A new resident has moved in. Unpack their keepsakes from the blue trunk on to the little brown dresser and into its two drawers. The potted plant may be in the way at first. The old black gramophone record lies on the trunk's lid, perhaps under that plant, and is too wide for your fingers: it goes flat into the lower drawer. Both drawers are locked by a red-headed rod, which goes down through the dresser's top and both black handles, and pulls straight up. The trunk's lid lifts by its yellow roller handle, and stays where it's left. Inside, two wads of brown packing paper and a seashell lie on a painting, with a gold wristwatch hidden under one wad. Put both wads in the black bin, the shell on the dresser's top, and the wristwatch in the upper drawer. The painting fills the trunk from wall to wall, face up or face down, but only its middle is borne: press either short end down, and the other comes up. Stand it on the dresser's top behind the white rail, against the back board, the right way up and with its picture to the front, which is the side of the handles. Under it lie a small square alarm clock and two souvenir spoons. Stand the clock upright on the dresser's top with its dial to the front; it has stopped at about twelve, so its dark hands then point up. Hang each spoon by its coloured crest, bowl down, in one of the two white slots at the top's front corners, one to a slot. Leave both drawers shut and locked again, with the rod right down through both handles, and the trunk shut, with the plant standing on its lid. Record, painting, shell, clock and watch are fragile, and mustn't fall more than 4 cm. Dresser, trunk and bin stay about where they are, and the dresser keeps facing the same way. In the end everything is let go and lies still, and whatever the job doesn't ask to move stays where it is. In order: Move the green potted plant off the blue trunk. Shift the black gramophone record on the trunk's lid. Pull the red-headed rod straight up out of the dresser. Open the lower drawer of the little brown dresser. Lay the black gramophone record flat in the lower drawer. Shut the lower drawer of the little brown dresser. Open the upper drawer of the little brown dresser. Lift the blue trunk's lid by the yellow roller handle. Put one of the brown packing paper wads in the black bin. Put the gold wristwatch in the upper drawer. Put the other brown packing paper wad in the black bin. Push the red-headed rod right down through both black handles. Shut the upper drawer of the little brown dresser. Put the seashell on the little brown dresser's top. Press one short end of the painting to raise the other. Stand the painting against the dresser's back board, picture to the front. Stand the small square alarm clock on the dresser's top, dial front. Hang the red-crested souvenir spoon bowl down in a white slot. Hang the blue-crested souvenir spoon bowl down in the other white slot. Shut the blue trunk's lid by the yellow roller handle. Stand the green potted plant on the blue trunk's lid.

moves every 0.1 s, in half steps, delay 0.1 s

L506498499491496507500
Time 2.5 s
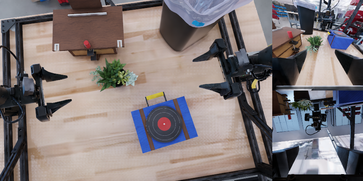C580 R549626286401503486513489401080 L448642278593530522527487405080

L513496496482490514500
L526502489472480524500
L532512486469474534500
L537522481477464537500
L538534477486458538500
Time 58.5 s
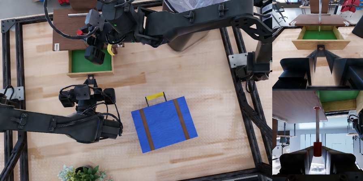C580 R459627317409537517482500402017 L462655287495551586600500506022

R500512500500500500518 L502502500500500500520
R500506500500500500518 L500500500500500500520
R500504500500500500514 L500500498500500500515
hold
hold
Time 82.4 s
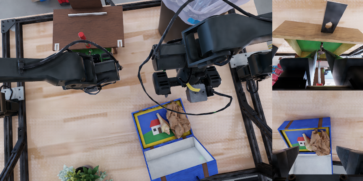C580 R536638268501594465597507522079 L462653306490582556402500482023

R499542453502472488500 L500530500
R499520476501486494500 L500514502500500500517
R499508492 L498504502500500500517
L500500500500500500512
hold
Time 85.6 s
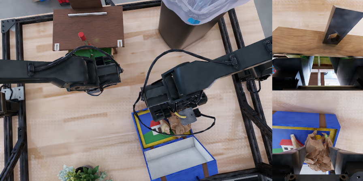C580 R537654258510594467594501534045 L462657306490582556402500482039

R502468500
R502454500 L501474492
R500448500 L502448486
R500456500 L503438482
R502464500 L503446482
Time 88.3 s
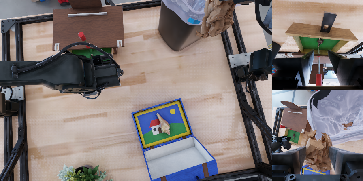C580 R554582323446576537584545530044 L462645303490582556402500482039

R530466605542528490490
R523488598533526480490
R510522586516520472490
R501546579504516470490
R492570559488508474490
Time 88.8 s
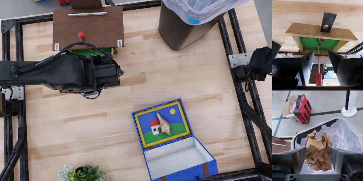C580 R558582346468572562595523522044 L462645303490582556402500482039

R484584542477504479490
R478590527470500484490
R476592525468500485490
R479590523466498485490
R477588521466498485490
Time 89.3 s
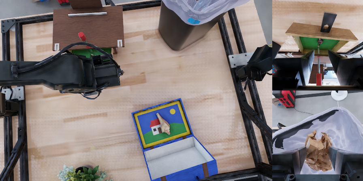C580 R553604355481589542598513515044 L462645303490582556402500482039

R481572518473498488490
R486556514479500491490
R493530507489500494537
R497510504496500499537
R500498500500500502527
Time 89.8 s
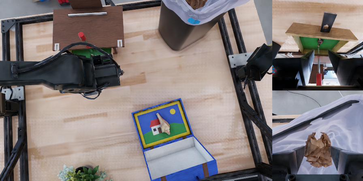C580 R551616357488595528599509514072 L462645303490582556402500482039

R500500498500500500508
hold
hold
hold
hold
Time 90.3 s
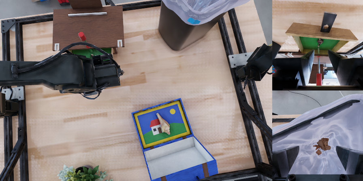C580 R551616357487595528599509514079 L462645303490582556402500482039

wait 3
R507474495511500506500 L497496495500492488500
R514448486523500509500 L495492489499484478500
R521418477534500515500 L493490481497472463494
R526400471540502518500 L489486476495466453494
R529394470544502518500 L486484472493460447491
R527394469542502520500 L486486472494458445494
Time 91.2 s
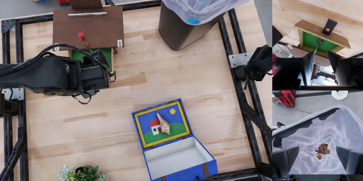C580 R556596352477581554597516518079 L460642299503585553414529459032

R504420470525506522500 L484488471494458443491
R484442471509512525500 L484488473494458443494
R454474471484518530493 L484488473494458443491
R431494470469518534493 L484492473496458443494
R412512465456522540488 L485494476496458443491
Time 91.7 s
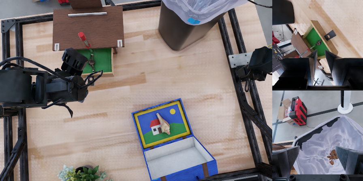C580 R549583344467573559593537506073 L456639292525580555458560432019

R402516462451526544492 L485496476496458443494
R398524461447526545489 L487498478496460443492
R396526461447526545492 L487502480498460443495
R398530463447526543489 L488506484498458441495
R400534464447528543492 L490508484498458441500
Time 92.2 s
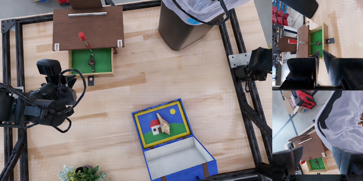C580 R524590335449578536570562464057 L452639286539565566516565426007

R402540464445528543489 L494512487498460441494
R400544464445528543492 L495516489498460441495
R400548464448526541489 L497524494498462441500
R402548464448526541492 L500528498498462441500
R406554467447528543493 L504534503500464441500
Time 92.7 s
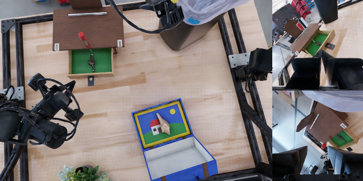C580 R500601327429568519532555423040 L452643284542544579569542440000

R408556467447528543500 L507538505500464443500
R408560467446528541500 L509540507501468448500
R410562467446528541500 L513540510501472450500
R419558470450526539500 L513534510501478462500
R429554474457526536500 L513528508500484470500
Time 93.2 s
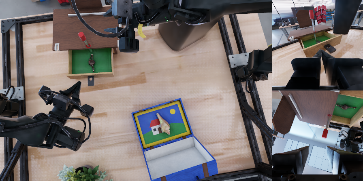C580 R478617318413547514494518402037 L454653286534527590593504463000

R446544482466520526500 L507514505500492486500
R461534488475514519500 L502506502
R481516493486506510500
R494504499495502503500
hold
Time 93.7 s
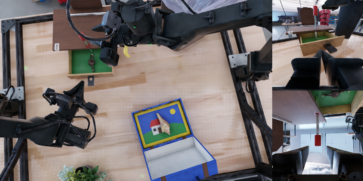C580 R469624315409537517482499402037 L455655287532524591594500467000

hold
hold
hold
R486506502
R471510506
R465512507
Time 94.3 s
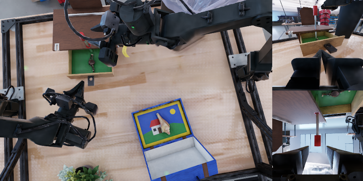C580 R467625316409537517482499402037 L455655287532524591594500467000

R463512507
R467512507
R469512508
R483504506500500500491
R494504503500500500491
